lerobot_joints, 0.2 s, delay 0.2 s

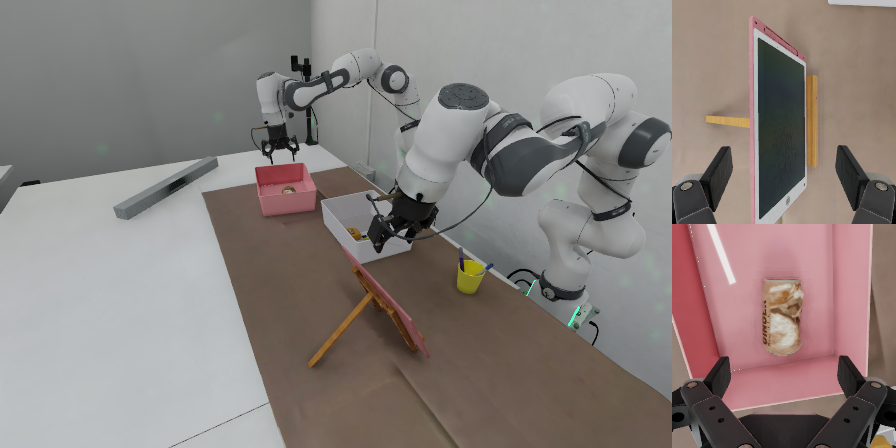R joints -14 15 6 -92 0 101 101, 607 -480 193, -10 2 -100, -95 31 10, 88. L joints 11 12 -15 -83 -16 96 90, 630 343 304, 3 -32 -95, -100 -2 -3, 79. Camera 1005 826 727, -38 -76 -53, -90 44 0
{"right_j1.pos": -13.7, "right_j2.pos": 14.6, "right_j3.pos": 5.6, "right_j4.pos": -92.3, "right_j5.pos": 0.0, "right_j6.pos": 100.5, "right_j7.pos": 101.4, "right_grip.pos": 100, "left_j1.pos": 10.8, "left_j2.pos": 11.6, "left_j3.pos": -15.1, "left_j4.pos": -82.7, "left_j5.pos": -15.9, "left_j6.pos": 96.2, "left_j7.pos": 89.6, "left_grip.pos": 90}

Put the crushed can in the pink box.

{"right_j1.pos": -13.7, "right_j2.pos": 15.8, "right_j3.pos": 5.6, "right_j4.pos": -91.7, "right_j5.pos": 0.7, "right_j6.pos": 100.7, "right_j7.pos": 101.2, "right_grip.pos": 100, "left_j1.pos": 10.8, "left_j2.pos": 11.6, "left_j3.pos": -15.1, "left_j4.pos": -82.7, "left_j5.pos": -15.9, "left_j6.pos": 96.2, "left_j7.pos": 89.6, "left_grip.pos": 91}
